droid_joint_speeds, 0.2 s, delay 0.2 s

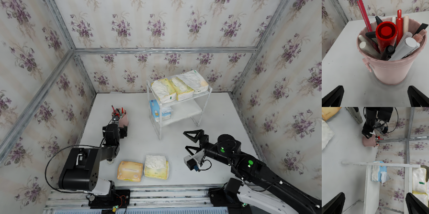R joints 49 41 41 -19 -6 -83, 178 -73 265, 55 77 -32, 31 17 94, 91. L joints -3 86 24 35 -14 5, 378 326 77, 87 20 -45, 13 -97 -19, 93. Camera -126 58 874, 64 -2 -77, -2 -100 1

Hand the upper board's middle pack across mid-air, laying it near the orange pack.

[-0.25, 0.36, 0.62, -0.09, 0.30, 0.26, 0.01, 0.00, 0.00, 0.00, 0.00, 0.00, 0.00, 0.00]
